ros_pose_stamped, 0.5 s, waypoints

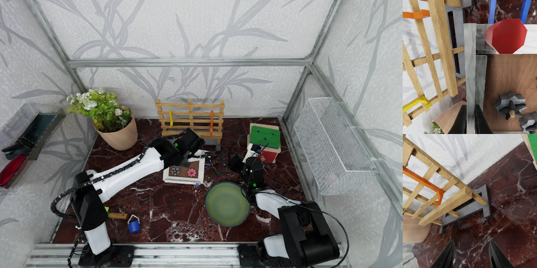R 376 -204 143, 90 30 -32, 0 -73 -68, 38. L 357 12 205, 64 -1 -77, -77 7 -63, 7. Camera -111 -71 898, 63 1 -78, 0 -100 -1
right_pose: {position: {x: 0.3759, y: -0.2042, z: 0.1431}, orientation: {x: -0.789, y: 0.194, z: -0.492, w: 0.313}}
right_gripper: {position: 0.0381}
left_pose: {position: {x: 0.3565, y: 0.0116, z: 0.2049}, orientation: {x: -0.641, y: 0.689, z: -0.234, w: 0.244}}
left_gripper: {position: 0.0074}

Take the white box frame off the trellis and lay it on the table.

right_pose: {position: {x: 0.4121, y: -0.1593, z: 0.1641}, orientation: {x: -0.682, y: 0.318, z: -0.438, w: 0.491}}
right_gripper: {position: 0.0375}
left_pose: {position: {x: 0.3194, y: 0.0488, z: 0.1350}, orientation: {x: -0.691, y: 0.717, z: -0.054, w: 0.081}}
left_gripper: {position: 0.0000}
